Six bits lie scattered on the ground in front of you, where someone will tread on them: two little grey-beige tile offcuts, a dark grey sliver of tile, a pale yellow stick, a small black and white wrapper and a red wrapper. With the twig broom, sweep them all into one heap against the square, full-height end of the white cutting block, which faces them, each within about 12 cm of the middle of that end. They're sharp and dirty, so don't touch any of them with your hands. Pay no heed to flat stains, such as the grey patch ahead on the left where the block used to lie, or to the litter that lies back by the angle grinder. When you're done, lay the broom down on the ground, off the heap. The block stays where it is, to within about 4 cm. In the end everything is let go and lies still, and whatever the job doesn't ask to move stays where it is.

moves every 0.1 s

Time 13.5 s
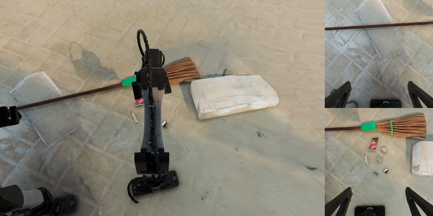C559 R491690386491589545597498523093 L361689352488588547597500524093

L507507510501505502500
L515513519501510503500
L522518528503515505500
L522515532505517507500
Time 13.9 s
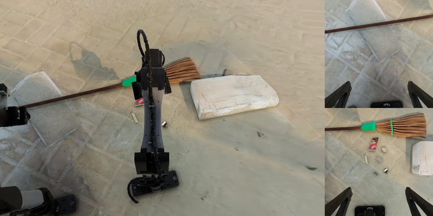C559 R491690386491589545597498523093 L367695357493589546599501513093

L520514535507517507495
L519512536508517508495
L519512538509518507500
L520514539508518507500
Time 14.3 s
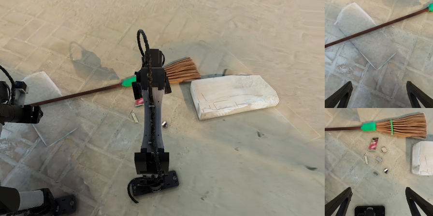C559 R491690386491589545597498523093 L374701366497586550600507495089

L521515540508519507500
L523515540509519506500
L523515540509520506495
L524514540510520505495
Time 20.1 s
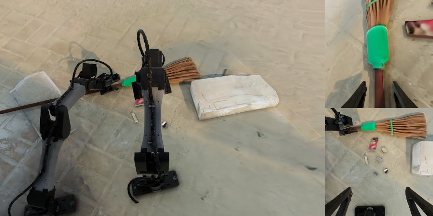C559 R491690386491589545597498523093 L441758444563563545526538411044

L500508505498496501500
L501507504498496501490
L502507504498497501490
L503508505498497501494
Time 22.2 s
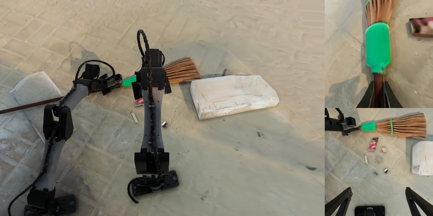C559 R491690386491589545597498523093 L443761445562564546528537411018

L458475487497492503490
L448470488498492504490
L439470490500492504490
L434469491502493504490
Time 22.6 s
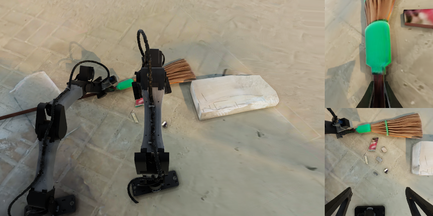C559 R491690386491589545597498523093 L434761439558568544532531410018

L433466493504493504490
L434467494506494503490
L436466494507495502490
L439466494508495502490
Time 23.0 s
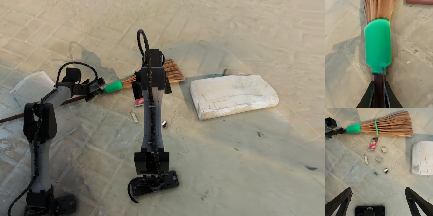C559 R491690386491589545597498523093 L419761434554571545537528411018

L439466494509496502490
L440465494509497501490
L442465494509497501490
L441466493509497501490
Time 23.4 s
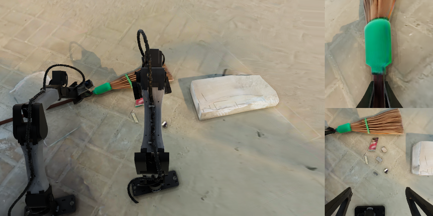C559 R491690386491589545597498523093 L404761431552571547540529413018

L443465492509498501490
L444465492509499501490
L445464492509499500490
L444466490508500500490
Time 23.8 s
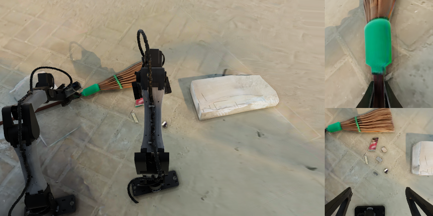C559 R491690386491589545597498523093 L389761428549572549543529415018

L447466489508500500490
L448464488509501500490
L449465486508502500490
L450464485509502500490
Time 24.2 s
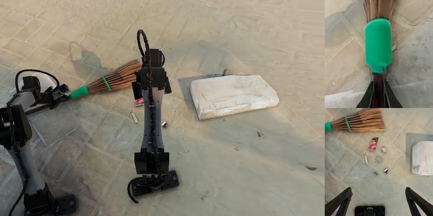C559 R491690386491589545597498523093 L375761423548572550545529415018

L451464483509504500490
L452464481509505500490
L454465480509506500490
L459468476509507499490
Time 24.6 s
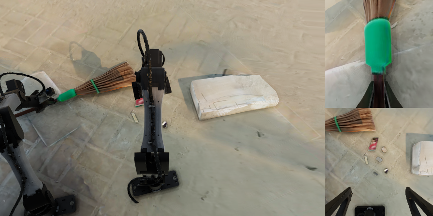C559 R491690386491589545597498523093 L360759417547572550545529416018

L465473473509508498490
L472479470509509497490
L479482471510509497490
L488483476510508497490
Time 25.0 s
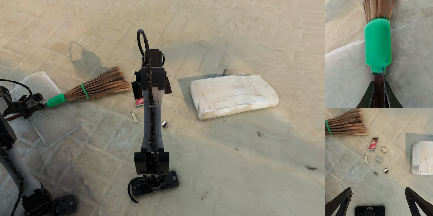C559 R491690386491589545597498523093 L349760409548572550544530415018

L495486478510508496490
L498485481510508496490
L498485482510508497490
L497487479508506496490
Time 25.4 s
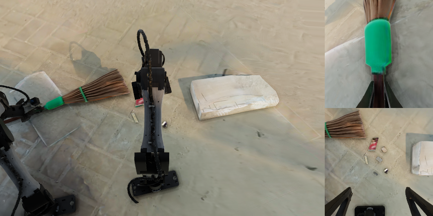C559 R491690386491589545597498523093 L347761406550569552541534416018

L497489478506505496490
L497490477504503495490
L498490479502503495490
L498492478501502495490
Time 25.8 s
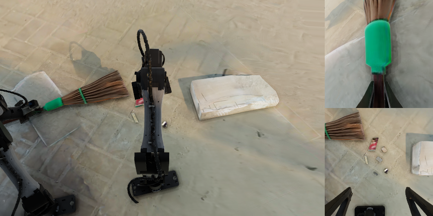C559 R491690386491589545597498523093 L346761405551567554539538416018

L498494477501502495490
L497496477501502495490
L497496477500502495490
L498496477499501495490
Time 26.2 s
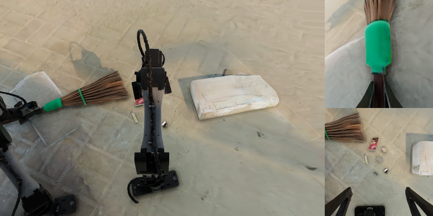C559 R491690386491589545597498523093 L346761404552565555538540416018

L498496478498501495490
L499496479498500495490
L499496479498500495490
L499496479498500495490
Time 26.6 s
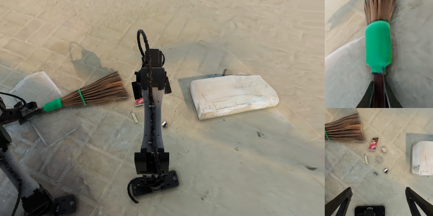C559 R491690386491589545597498523093 L346761404552565555538540417018

L499496480498500495490
L499496480497500495490
L499496480497500495490
L500496481497500495490
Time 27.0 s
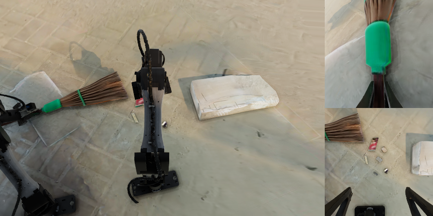C559 R491690386491589545597498523093 L345761402553564555539540417018

L502496485497500496490
L504496489497501497490
L504496492498501497490
L505496495498501498490
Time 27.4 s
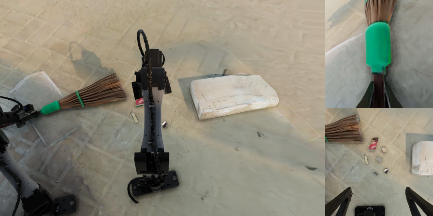C559 R491690386491589545597498523093 L344761400554564555540538417018

L505496497
L505496499
L505496500
L504496502
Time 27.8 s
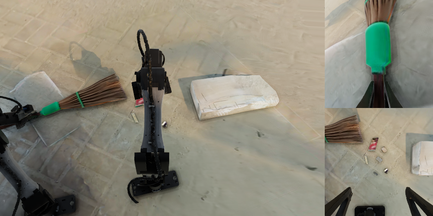C559 R491690386491589545597498523093 L344761398554565553541535416018

L504496503
L504496504502502500490
L502496503
L501496503
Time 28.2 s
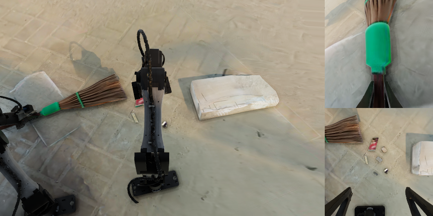C559 R491690386491589545597498523093 L345761398555565553541534416018

L501496503
L500496504503501501490
L500497504503501501490
L500497504503501501490
L500497504503501501527
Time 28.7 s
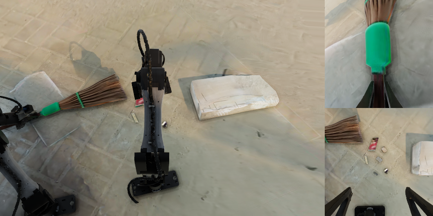C559 R491690386491589545597498523093 L345761398555565553541534415020

L500497504503501501527
L500497504502500500522
L497499504
L496501503
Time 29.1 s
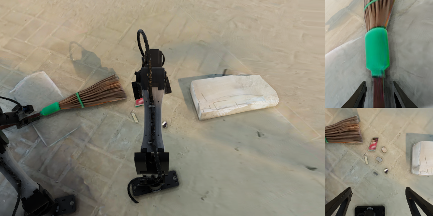C559 R491690386491589545597498523093 L346759398556563553539536415044

L495502503
L498499502492498498522
L502496501485498494522
L513497502480499492527
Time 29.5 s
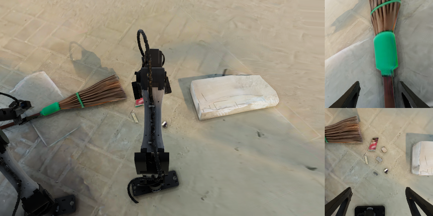C559 R491690386491589545597498523093 L344753402556563554539537416069

L527511498474499488515
L539526495474499488508
L539530496477498490500
L533528497482497494500
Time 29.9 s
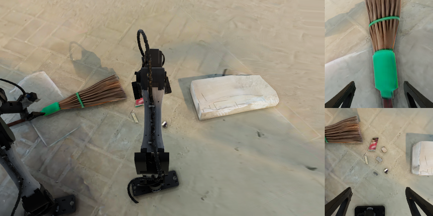C559 R491690386491589545597498523093 L355752405562565544540522411080

L524526498485497496500
L517525498488497497500
L511523500491497499494
L508524499492497499494
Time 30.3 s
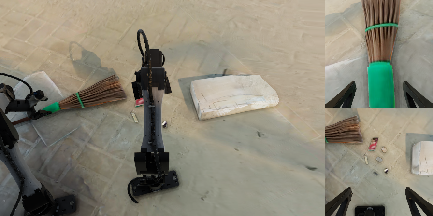C559 R491690386491589545597498523093 L361753406564566540541515410076

L507525498493497500500
L506525498493498500500
L506524498494498500500
L505523499495499501500
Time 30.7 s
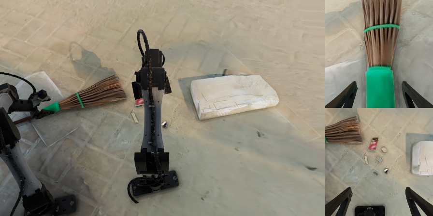C559 R491690386491589545597498523093 L364755407564566540542514410075

L504524498494499501500
L502523497494499501460
L501522495494499500460
L499522495494498500460
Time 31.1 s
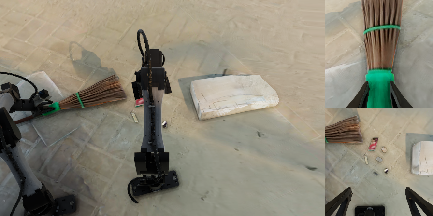C559 R491690386491589545597498523093 L365755408563566540542514410031

L499522494494499500465
L499522494494499500474
L499522493494499500500
L499522494494499500500
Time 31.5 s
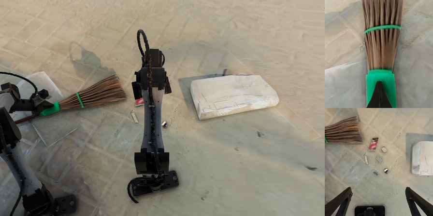C559 R491690386491589545597498523093 L365755408563566540542514410000

L500521494494499500500
L500521494494499501500
L499521494494499501500
L499521494494499501500
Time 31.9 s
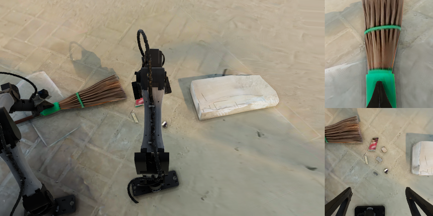C559 R491690386491589545597498523093 L365755408564566540543513411000

L500521493494500501500
L500521493495500501500
L500521494495500501500
L499521494495500501500
L499521494494500502500
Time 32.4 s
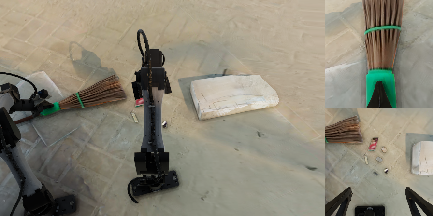C559 R491690386491589545597498523093 L365755408564565541543513411000

L500521494494500502500
L498508495494499502540
L496496496494498502540
L498497494493498501540
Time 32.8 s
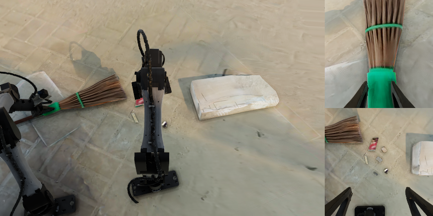C559 R491690386491589545597498523093 L364755408562567540544512411043

L499496495495499500540
L499495498498500500540
L499495500499500500521
L499495501499500500505
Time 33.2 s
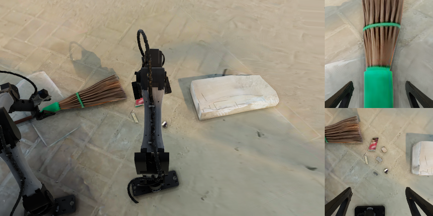C559 R491690386491589545597498523093 L364755407562568538544510411086

L499495501
L499496500
hold
L500507500
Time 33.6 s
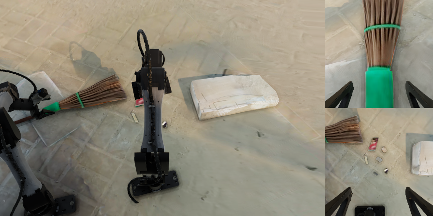C559 R491690386491589545597498523093 L364754407562568538544509411086

L500512501
L500516502
L499513503
L500512503502500501495
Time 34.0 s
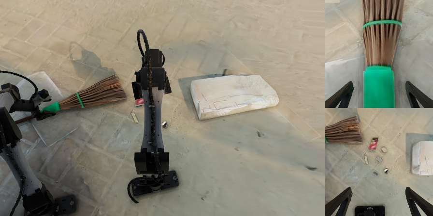C559 R491690386491589545597498523093 L364757408563569537544508411085

L500512502502500501495
L501513502
L501513502
L501513502
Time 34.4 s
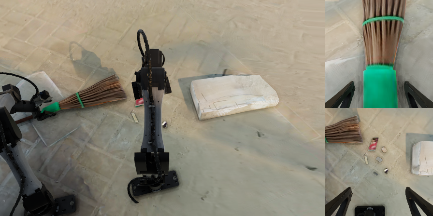C559 R491690386491589545597498523093 L363760408562568538544509411082

L502512501
L502510500
L502507500
L502506500500500500460
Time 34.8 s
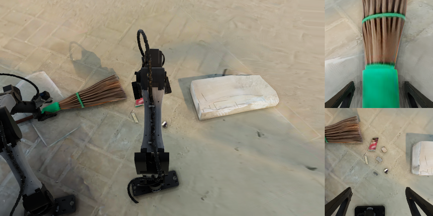C559 R491690386491589545597498523093 L363761408562568538544510411073

L502505500500500500460
L502505500500500500460
L502504500500500500460
L502504500500500500460
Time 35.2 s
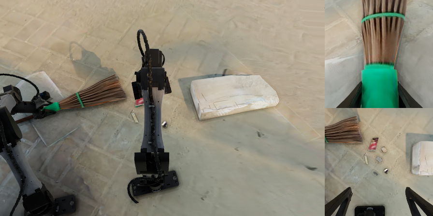C559 R491690386491589545597498523093 L363761408562568538544509411052

L502504499500500500460
L502504500
L502504499
L502504500
L502504499
L502504500
L502504499
L502504500
L502504499
L500493494498502503506
L498482488497503506500
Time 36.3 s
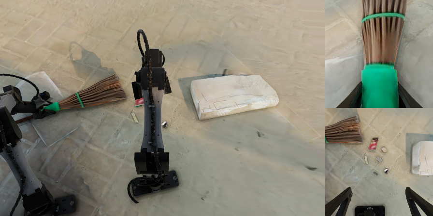C559 R491690386491589545597498523093 L363761408562568538544510411052

L496472481496506509500
L495463472495508511500
L496459462496510511500
L499456457498511509500
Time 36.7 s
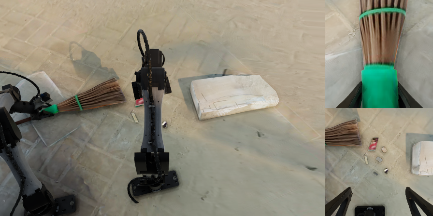C559 R491690386491589545597498523093 L363759403558576531540507409052

L505459452501512506500
L509465447501512504500
L511470450502511501500
L514471452503510501500
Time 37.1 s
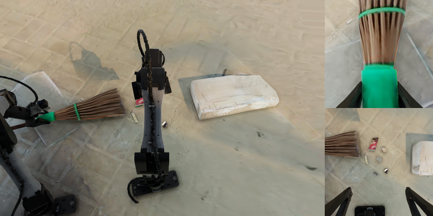C559 R491690386491589545597498523093 L364755389556579524533505406052

L516471455504510501500
L517471457505509501500
L513472469505508501500
L512474474505506500500
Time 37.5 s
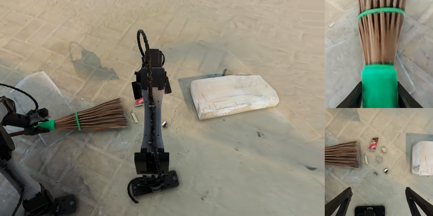C559 R491690386491589545597498523093 L367753377556580521528506404053

L511476477505505499500
L512477476504505499500
L512477479505505499500
L511478482505505499500
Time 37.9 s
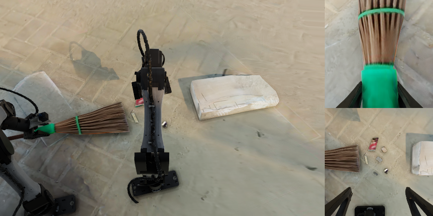C559 R491690386491589545597498523093 L369752372556580521527506404053

L510479484504504499500
L509479486505504499500
L509480487505504499500
L509480487505504499500
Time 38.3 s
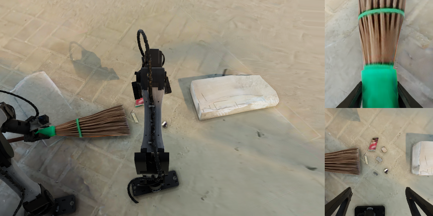C559 R491690386491589545597498523093 L371751369555581520527506404052

L509480488505504498500
L507481491505504498500
L506481493505504498500
L506481494505504498500
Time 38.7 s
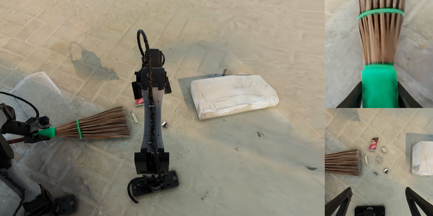C559 R491690386491589545597498523093 L371751367555581520527506404052

L506481494505504498500
L506481495505504498500
L506481495505504498500
L506483495504503498500
L506487495502501497500
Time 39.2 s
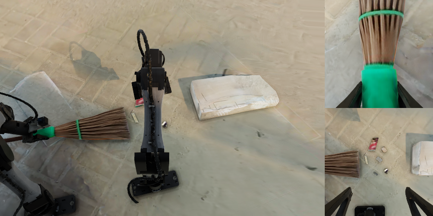C559 R491690386491589545597498523093 L372748366555581522523510403052

L505493497500500497500
L504497499499500497500
L503500500
L503500501
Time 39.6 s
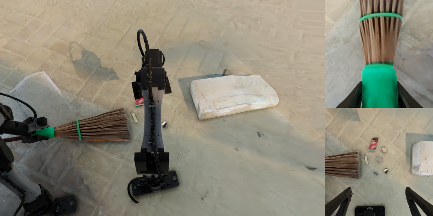C559 R491690386491589545597498523093 L372746365556580521523510403052

L501500502
L501501502
L500501503
L500501503
L499501502
L499501502
L499501502
L500501503
L499500503
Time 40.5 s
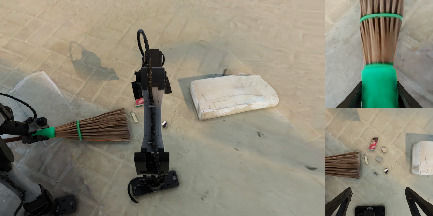C559 R491690386491589545597498523093 L373747365557579521523509403052

L499500502
L499499502
L499499502
L499499502
L511499499500499502500
L523499496500499504500
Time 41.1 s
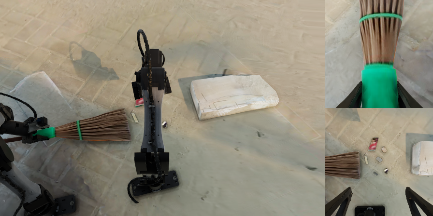C559 R491690386491589545597498523093 L374747365557579521523508403052

L537499495500499505500
L544498496501499505500
L543499498501499506500
L541502499500498505500
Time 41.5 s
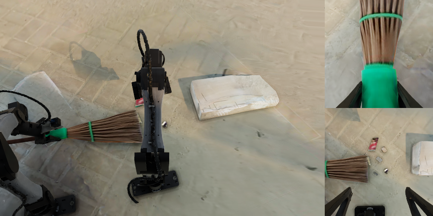C559 R491690386491589545597498523093 L389746364557580519522508403052

L539503499500496505500
L538504500500495505500
L537503499501494506500
L537503500503493506500
